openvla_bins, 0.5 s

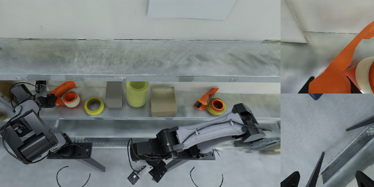R 20 314 678, -27 71 65, -71 -60 37, 91. L -484 23 883, -3 -20 98, 100 -1 3, 47. Camera 869, 2 -51 -86

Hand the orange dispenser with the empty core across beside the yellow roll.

128 128 128 128 128 128 255 127 139 143 128 124 132 6
